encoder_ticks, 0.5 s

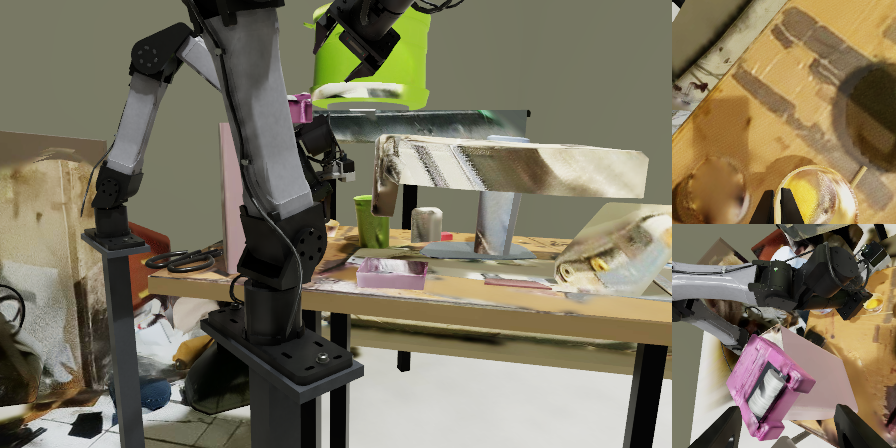R joints 4 76 90 -84 -59 -21, 224 -146 337, 10 88 -47, 64 -42 -65, 60. L joints -38 111 71 -23 -19 -19, 384 81 40, 54 0 -84, -22 -96 -14, 6. Camera -265 -733 238, 63 75 -20, 77 -64 1
2093,2912,3069,1091,1372,1806,60,1610,3307,2852,1782,1831,1831,6

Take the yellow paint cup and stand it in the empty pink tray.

2093,2912,3069,1091,1372,1806,62,1602,3274,2858,1760,1829,1825,1
